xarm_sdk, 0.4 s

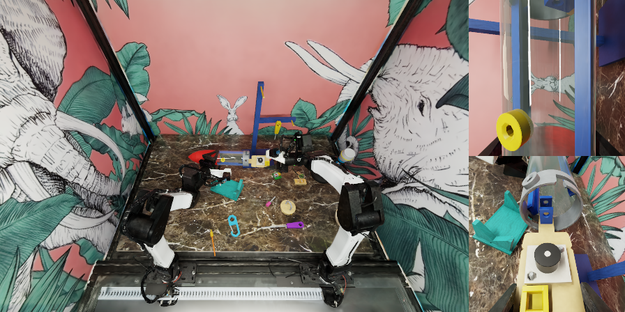R 424 -97 180, 27 83 -49, 93 -9 35, 56. L 441 134 181, 86 -51 -8, -14 -7 -99, 71. Camera -106 52 886, 62 0 -78, 0 -100 0
right.set_servo_cartesian([423.8, -96.8, 180.4, 144.8, -52.9, 113.8])
right.set_gripper_position(515)
left.set_servo_cartesian([440.7, 133.5, 181.5, -94.8, -7.4, -119.9])
left.set_gripper_position(645)

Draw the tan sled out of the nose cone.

right.set_servo_cartesian([416.0, -108.9, 203.6, 138.6, -53.2, 120.7])
right.set_gripper_position(133)
left.set_servo_cartesian([440.1, 132.7, 181.7, -94.9, -7.2, -119.8])
left.set_gripper_position(275)
